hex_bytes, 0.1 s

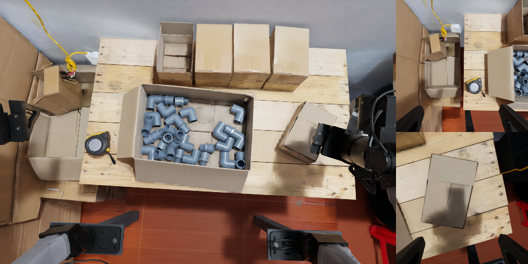R 329 600 100, 12 95 27, 95 -3 -32, 92. L -349 451 136, 1 86 50, 100 0 -3, 92. Camera 753, 0 98 21, 100 0 0

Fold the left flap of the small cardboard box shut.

done
